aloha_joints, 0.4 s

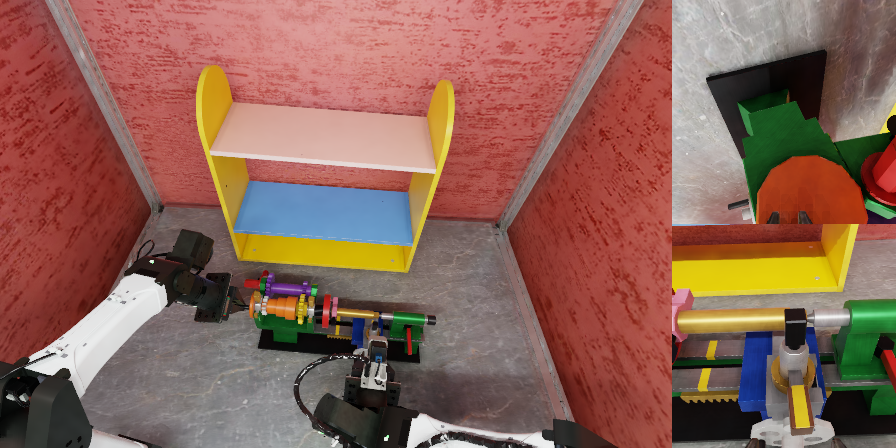R joints 73 73 35 -23 64 59, 217 -119 148, 92 -8 -38, -8 -100 1, 34. L joints -11 86 67 -51 23 -97, 314 178 157, 23 -44 -87, 95 -6 29, 9. Camera -60 -33 882, 66 0 -75, 4 -100 3
[-0.185, 1.505, 1.175, -0.891, 0.405, -1.696, 0.10, 1.269, 1.277, 0.606, -0.410, 1.122, 1.034, 0.37]

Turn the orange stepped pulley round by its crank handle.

[-0.184, 1.530, 1.124, -0.857, 0.410, -1.698, 0.00, 1.269, 1.277, 0.606, -0.410, 1.122, 1.034, 0.37]
